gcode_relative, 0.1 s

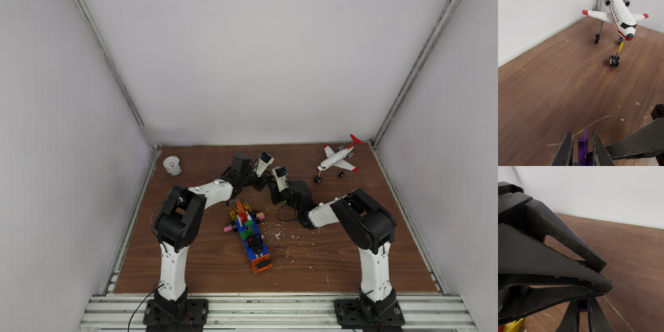R 449 -16 83, 76 58 -28, 57 -81 -14, 11. L 473 -15 106, 49 -72 -49, -81 -58 5, 19. Camera -110 37 879, 64 3 -77, 1 -100 -4

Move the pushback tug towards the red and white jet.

T1 G91 G1 X-1.3 Y-1.5 Z0.6 A-0.5 B-0.5 C0.0 S5.3
T2 G91 G1 X-5.7 Y6.2 Z13.8 A0.1 B0.3 C0.0 S20.3
